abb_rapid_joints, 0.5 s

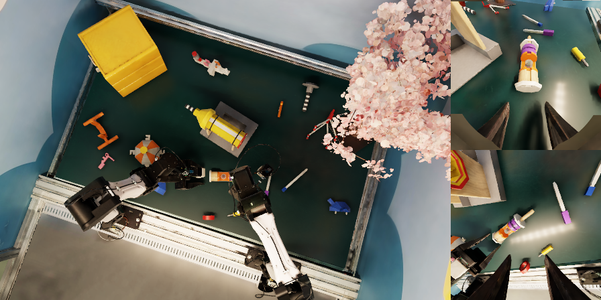R joints 41 82 68 -63 1 64, 222 -117 135, 17 13 -98, -37 -91 -19, 51. L joints -34 93 22 32 31 20, 227 47 25, 25 -79 -56, -95 -32 3, 58. Camera 173 -67 1404, 12 4 -99, 30 -95 0
T_ROB_R: MoveAbsJ [40.7,82.5,67.9,-63.0,1.0,63.6], vmax, fine, tool0;
T_ROB_R: g_MoveTo 50.6;
T_ROB_L: MoveAbsJ [-34.1,92.5,21.5,31.5,31.3,20.4], vmax, fine, tool0;
T_ROB_L: g_MoveTo 58.0;

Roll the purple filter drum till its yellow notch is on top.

T_ROB_R: MoveAbsJ [38.2,75.0,53.9,-48.6,-1.0,86.6], vmax, fine, tool0;
T_ROB_R: g_MoveTo 51.8;
T_ROB_L: MoveAbsJ [-34.7,92.3,21.5,34.7,32.7,20.7], vmax, fine, tool0;
T_ROB_L: g_MoveTo 59.0;
